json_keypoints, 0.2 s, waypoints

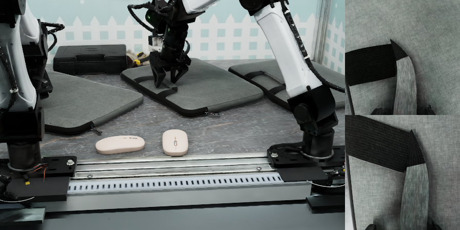R 410 -8 46, 35 16 -92, 41 -91 0, 46. L 289 362 44, 55 31 -77, 48 -88 0, 39. Camera -865 74 502, 91 -7 -40, -8 -100 0
{"right": {"points": [367.7, -26.8, 156.5, 396.5, 22.3, 45.9, 423.1, -37.6, 45.6]}, "left": {"points": [222.0, 324.6, 136.9, 302.7, 335.9, 44.0, 274.3, 387.4, 44.3]}}

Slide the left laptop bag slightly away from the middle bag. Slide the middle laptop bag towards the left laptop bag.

{"right": {"points": [367.6, -29.3, 134.6, 397.5, 8.7, 21.9, 417.2, -37.4, 22.8]}, "left": {"points": [216.7, 323.5, 125.4, 287.0, 341.9, 28.0, 268.9, 376.2, 29.1]}}
